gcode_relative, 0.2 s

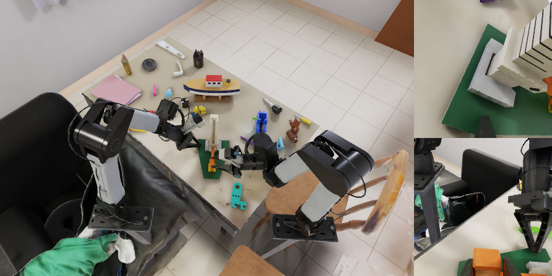R 187 -4 89, 7 96 -26, 98 -2 21, 29. L 293 66 25, -1 -77 -64, -87 -31 39, 0. Camera -189 0 857, 53 3 -85, 5 -100 -1

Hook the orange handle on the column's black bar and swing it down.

T1 G91 G1 X-0.6 Y-0.2 Z0.1 A0.0 B0.1 C0.4 S37.0
